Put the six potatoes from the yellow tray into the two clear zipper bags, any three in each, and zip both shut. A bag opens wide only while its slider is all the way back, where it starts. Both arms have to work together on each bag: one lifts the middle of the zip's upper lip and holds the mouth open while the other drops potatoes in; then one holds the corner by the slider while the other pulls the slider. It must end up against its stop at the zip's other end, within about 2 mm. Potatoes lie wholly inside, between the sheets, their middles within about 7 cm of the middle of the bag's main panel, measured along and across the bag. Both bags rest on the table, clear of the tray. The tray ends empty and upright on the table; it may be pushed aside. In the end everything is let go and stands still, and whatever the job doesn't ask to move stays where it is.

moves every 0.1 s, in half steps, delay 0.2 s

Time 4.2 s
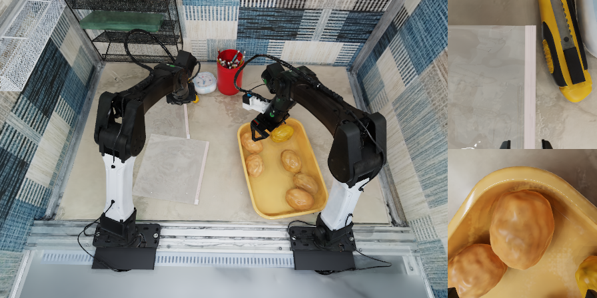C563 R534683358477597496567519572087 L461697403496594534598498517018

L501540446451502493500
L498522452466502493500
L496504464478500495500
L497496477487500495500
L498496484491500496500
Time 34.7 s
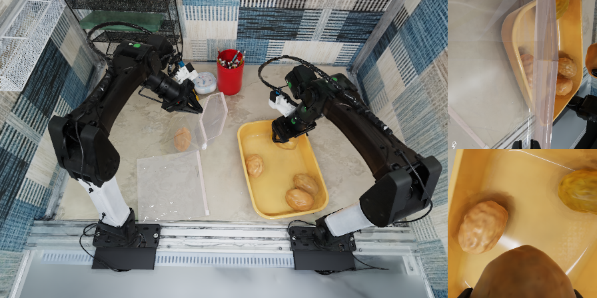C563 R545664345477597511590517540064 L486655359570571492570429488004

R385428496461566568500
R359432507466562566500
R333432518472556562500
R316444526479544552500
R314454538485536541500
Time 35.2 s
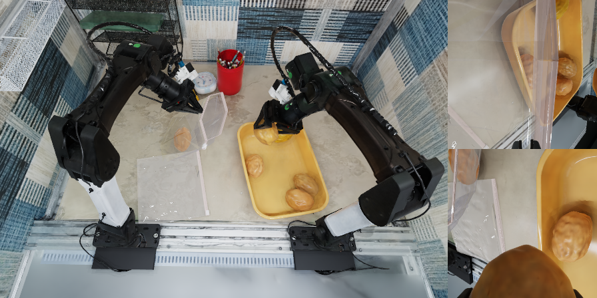C563 R525653344447584508584553498064 L486655359570571492570429488004

R347486541490528530500
R380510539495522524500
R422530533500518515500
R440544529504512510500
R459536520504508506500
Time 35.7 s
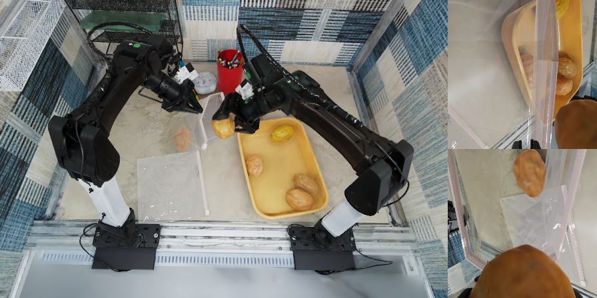C563 R500653347436576508574565482064 L486655359570571492570429488004

R469518517506504507500
R477500514506504507514
R483494510506502507513
R484498507505500504508
R485500505
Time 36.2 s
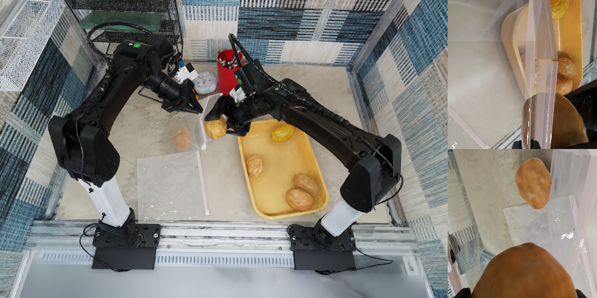C563 R495658350434575511572566479076 L486655359570571492570429488004

R488502502
R493504501
R497506501
R500506500
R500504500
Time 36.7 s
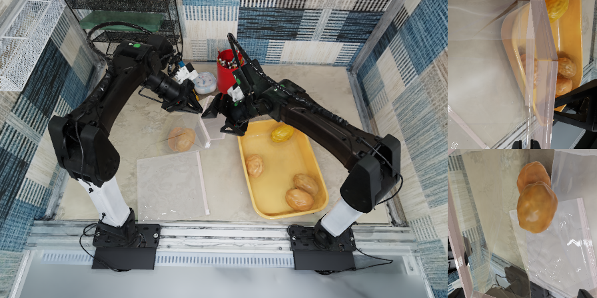C563 R493657351433573512571568480076 L486655359570571492570429488004

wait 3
R537470489501502498500
R573440480
R616442466501506492500
R646444456506510490500
R652484441507512483500
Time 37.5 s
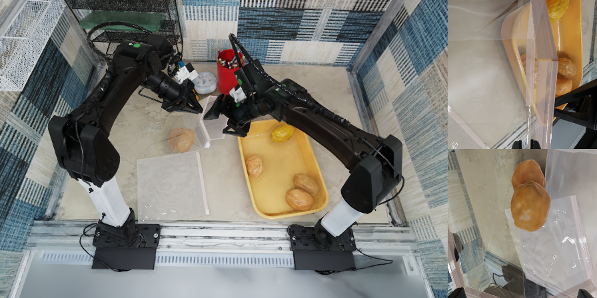C563 R500655350435575512572566478076 L486655359570571492570429488004

R645526437505514476500
R626574442505516467500
R609596452508520464500
R597606460511524463500
R591602473516526466500
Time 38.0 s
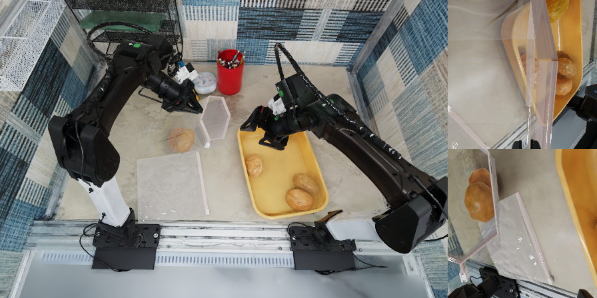C563 R527663338449584520578555470076 L486655359570571492570429488004

R567588489519522475500
R545578501520518482500
R520540515518512492500
R507506520516508498500
R499480523516506504500
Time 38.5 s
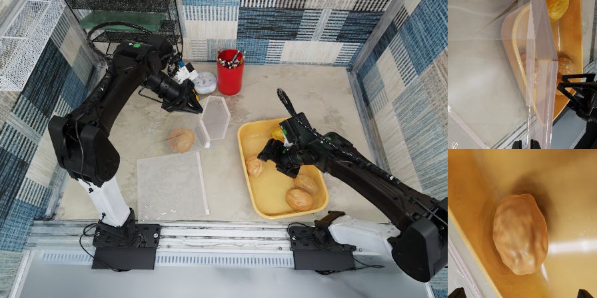C563 R540684331468591525584540463076 L486655359570571492570429488004

R499480517511504505500
R501482509507502503500
R501484507506502502500
R502486505506502502500
R502488505
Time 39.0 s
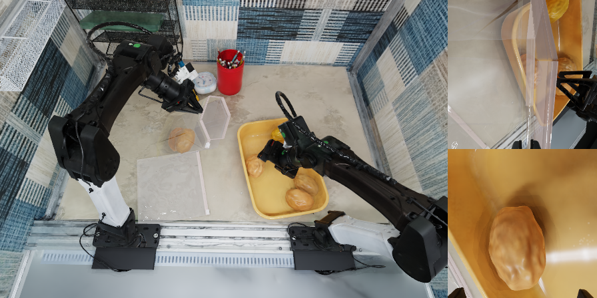C563 R540685333468590530583542463076 L486655359570571492570429488004

R501492503
R501496503
hold
hold
R484528507501514498500
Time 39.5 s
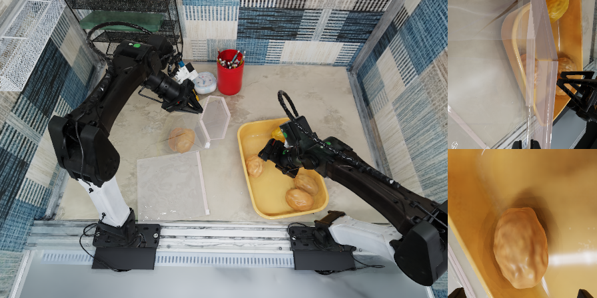C563 R540683333468589532583543464076 L486655359570571492570429488004

R472556510503526499500
R466586520503526499500
R471602529499520497500
R478584538502514501500
R475562539506508502500
R480534527507504503500
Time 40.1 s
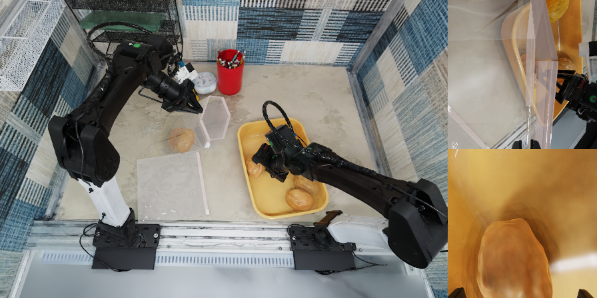C563 R536698336474590534579540454076 L486655359570571492570429488004

R488520514506502502500
R495512502504500502495
R500514494501498498495
R505518489497498497492
R505518489497498497492
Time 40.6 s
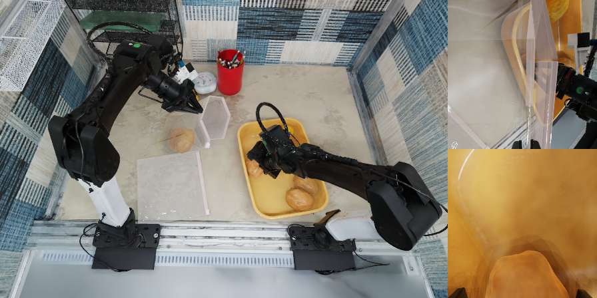C563 R533700341472588539577545454072 L486655359570571492570429488004

R505516489497498497492
R501512492497498497492
R502506496499500497492
R501506498498500499492
R501504498498500499492
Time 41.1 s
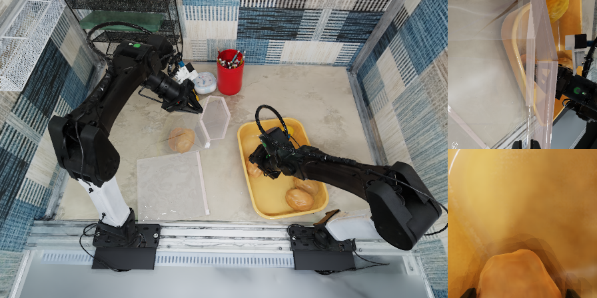C563 R533701340473588538577544454059 L486655359570571492570429488004

R503504499498500499492
R503502499498500499495
R503502499498500499495
R501502498498500499506
hold
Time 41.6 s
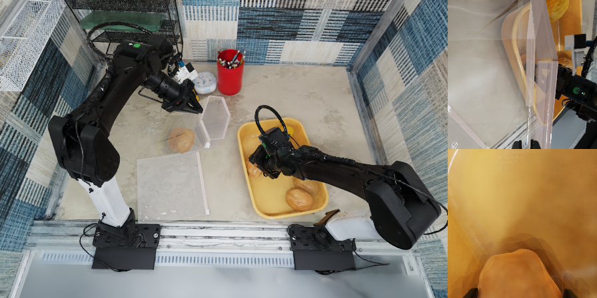C563 R533701340473588538578544454057 L486655359570571492570429488004

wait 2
R512470486
R522438472
R522392472
R514356482502500505500
R491342518508500516500
R479354535508498523500
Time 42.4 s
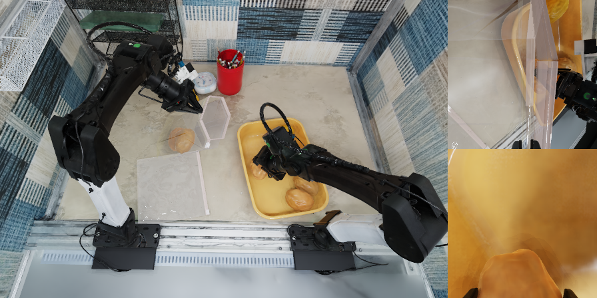C563 R536693336474589537578542454057 L486655359570571492570429488004

R469370548508498527500
R461372558509496532500
R447374565512494535500
R438370567513492536500
R413388568513492531500
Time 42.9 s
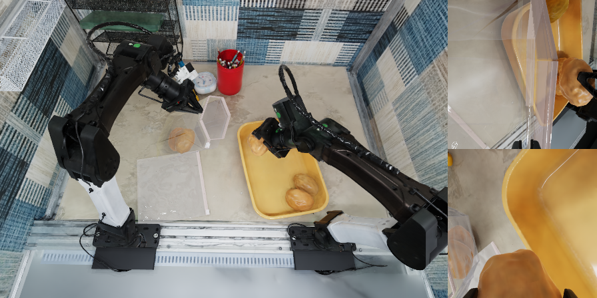C563 R530664348461581543569557456057 L486655359570571492570429488004

R394402569512494529500
R377434566510496524500
R362454562509498521500
R388476547510500517500
R419490538513502516500
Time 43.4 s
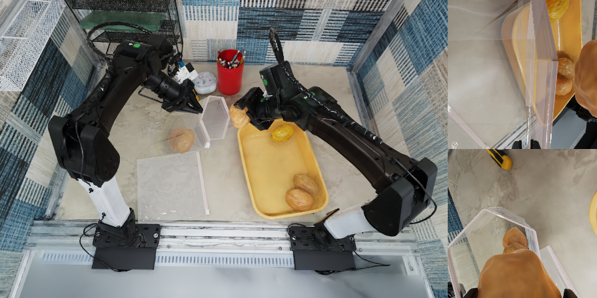C563 R510654361450575543564566460057 L486655359570571492570429488004

R452500528514504514500
R461506525514504514500
R469502517511504511500
R477494514509502510500
R482476512511502509519
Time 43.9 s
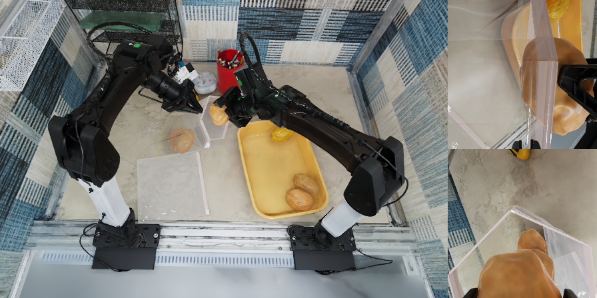C563 R500660365448574543562567460057 L486655359570571492570429488004

R487470512511502509519
R488472508511502509512
R489474506510500508500
R492478503508500508500
R497482503505500504500
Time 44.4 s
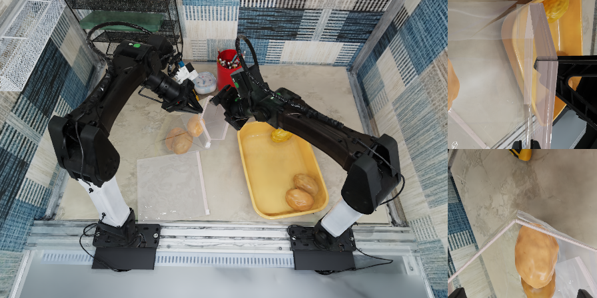C563 R499660366447572545560569461075 L486655359570571492570429488004

R497482501505500504500
R497482501
R497482501
R498484499
R498484499
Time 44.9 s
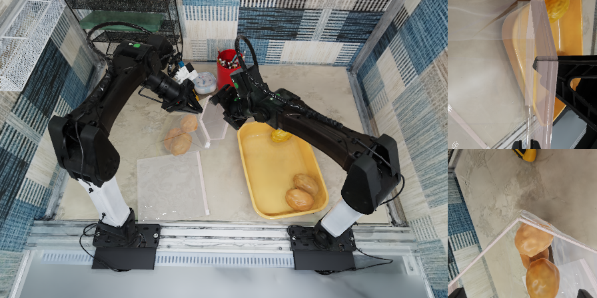C563 R498660367447571546560570461076 L485656359570571492570429488004

R498486499
R496490498
R498498499
R502508496
R503514497494500498500
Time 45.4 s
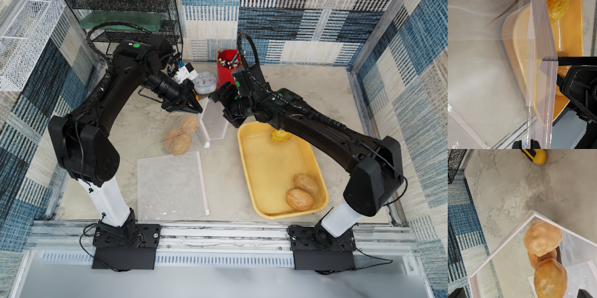C563 R497656367445567549558573464076 L485656359570571492570429488004

R503514497495500496500
R503514497495500496500
R505514498495500496500
R503512497
R503510499
R502508501
R499506502
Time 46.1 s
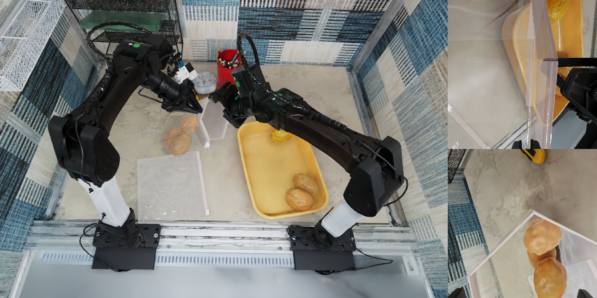C563 R498656367446569548558572463076 L485656359570571492570429488004

R499504502
R498504504
R498504504
R498502504
hold
R499498502
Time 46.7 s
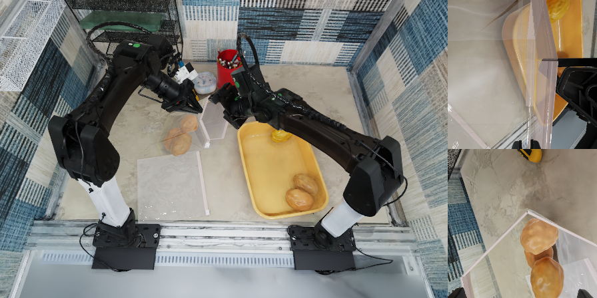C563 R498658366446570547559571462076 L485656359570571492570429488004

R499496502
R499496502
R501496503
R530464491
R559434477500496500500
R556432432497482501495
R545436391495468502495
R516466355491454501492 L509510499
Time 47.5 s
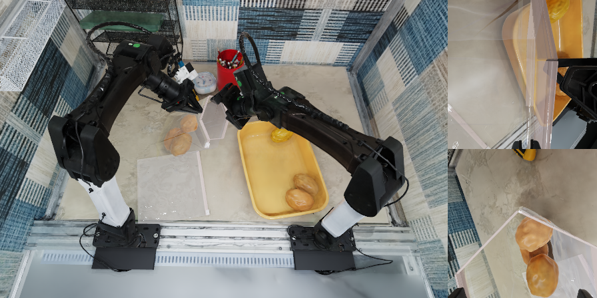C563 R503654365446571545560570461074 L485656359570571492570429488004

R499510335484446496492 L519518497
R484544335482446492492 L525528497
R478552344482450492492 L530530495
R472548378487466495492 L530526495
R466540408494478500492 L529524497
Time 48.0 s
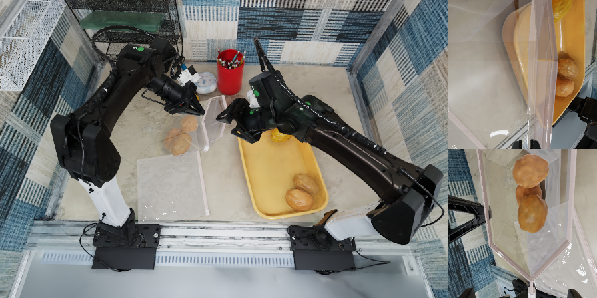C563 R503650341436572527567570474061 L487659359570571491570429489004

R478526448497490501492 L518514499
R490510476501498503492 L510506502
R500496496503502503492 L500502504
R503494499503502503492
R503496497503502503492
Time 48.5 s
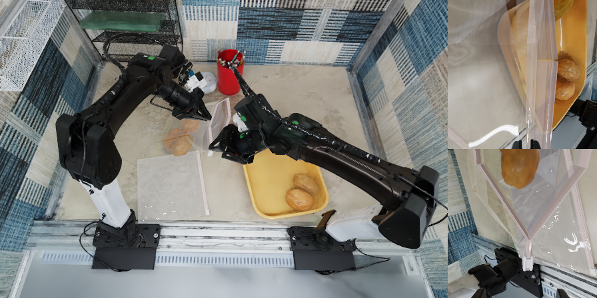C563 R497657327435574514572567480044 L492663358571570491569429489004

R504496495503502503492
R504498495501502503492
R502498494502500501495
hold
hold
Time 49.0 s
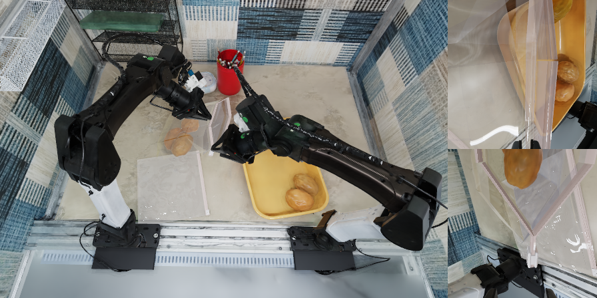C563 R497656327434573515570568480031 L492662358571570492569429489004

hold
hold
hold
hold
R491518505
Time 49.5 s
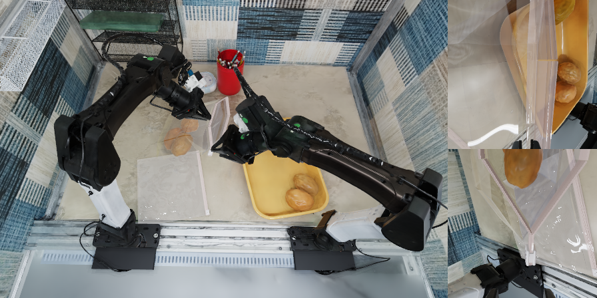C563 R497656327434573516571568480031 L492663358570571493570429489004

R482536508
R476542510
R471542512
R469538513
R469536513
R478528511
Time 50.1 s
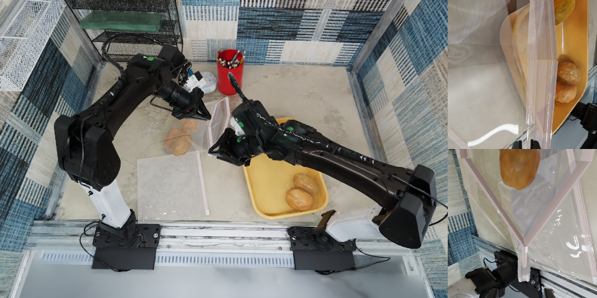C563 R494661327434573516571568481031 L492663358570571493570429489004

R485520509
R492514508498502499469
R493514506496502498469
R496516505496502498489
R496514505496502498494
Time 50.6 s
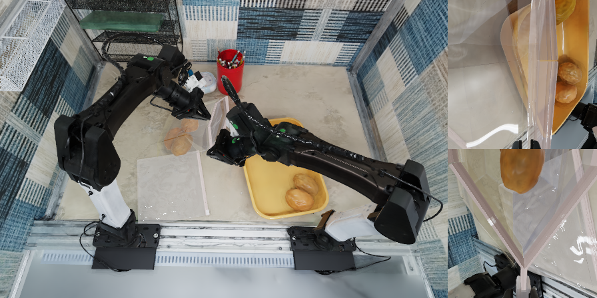C563 R492663328433573516570569481007 L492663358570571493570430489004

R496514505496502498494
R496512505497502497494 L503496497
R499510502 L503496497
R500508500 L506494496
R500504500 L506492496495500496497
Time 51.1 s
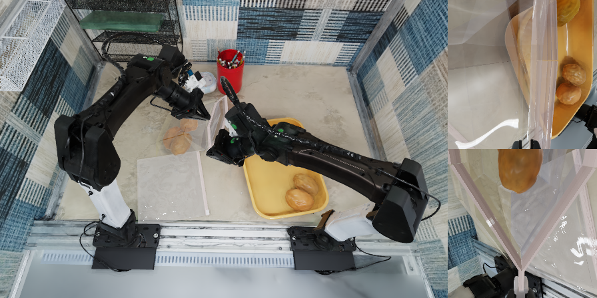C563 R492664329434573516570568481007 L491664359569573494572431487004

L506492496495500496497
L506492496495500496497
L506492496495500496497
L506492496495498496497
L506492496495498496497
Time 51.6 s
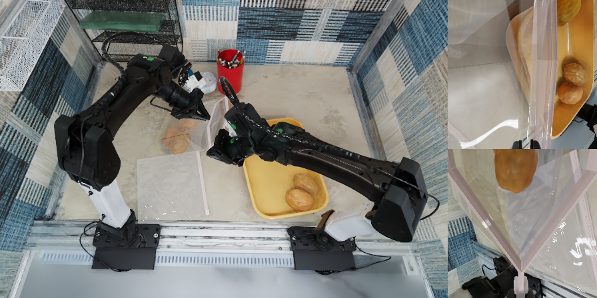C563 R491665329434573516570568481007 L491664358568573494572431487004

L506492496495498496497
L506492496495498496497
L506492496495498496497
L506492496495498496497
L505494498495498496497
L505494498495498496497
L505494498495498496497
L505494498
L505494498
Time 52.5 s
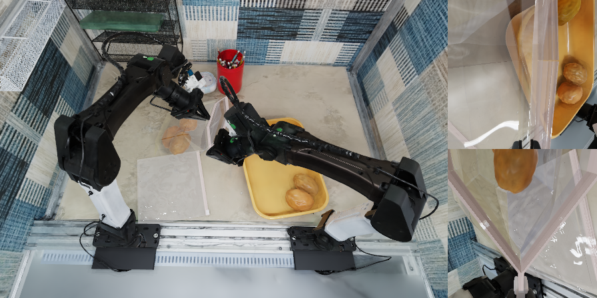C563 R491664329434573516571568480007 L491663358568573494572431487004

L505496498
L505496498
R501504498 L505496498
R501504498 L505496498
R501504498 L505496498
R501504498 L505496498
R501504498 L505496498
R501506498 L503496497
R501506498 L503496497
R501506498 L503496497
R494498493 L510502496
R486488486 L518510494
R487490488 L522516494
R489496489 L527524492
R502510512 L523526492
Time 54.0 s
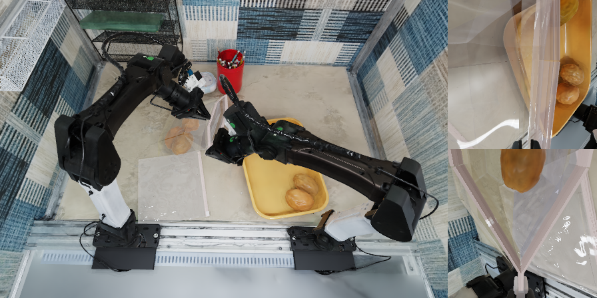C563 R490661328433572516570569480007 L492663358570572494571430489004

R508512534 L520522493
R508508553 L516518493
R510508565 L516516492
R504508547 L516518487
R501508529 L518518488
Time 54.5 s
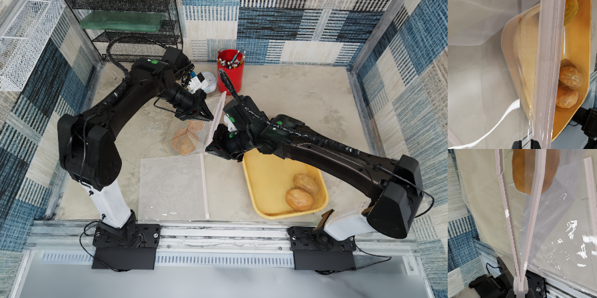C563 R491662333434574515571567479007 L494665359570571494570430490004

R498506514 L516516487
R496506509 L513512488
R496506509 L513512490
R496504509 L513512490
R494506508 L513512490
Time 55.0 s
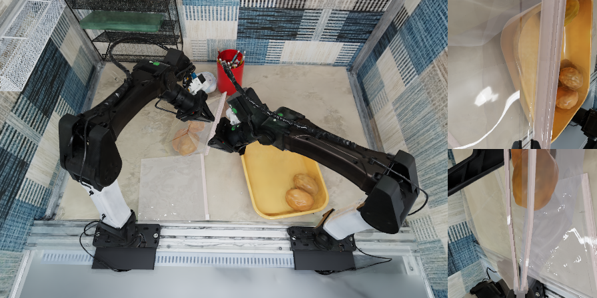C563 R492662336434574514571567479007 L494666358570571494570430491004

R494504508 L513512490
R494504508 L513512490
R496506509 L513512490
R494506508 L513512490
R494506508 L513510490
R494506508 L513512490
R494506508 L513512490502506501497
R494506508 L511512489502506501497
R494506508 L511510489502506501523
R494506508 L511510489504506502523
R494504508 L508514492507508503516
R498496506505498504494 L496520500514508508500
R497496503505498504494 L494518504515508506500
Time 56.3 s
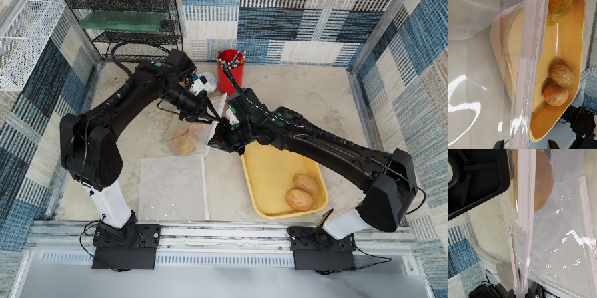C563 R492663337436575515572566478007 L497665356572568491568427496026

R497494501505496504494 L491514505515506506500
R497492501505496504494 L453478515515506506500
R497488501505498504494 L413446522514504508500
R497488501 L394432504534500518508
R505496498 L394438480552498530508
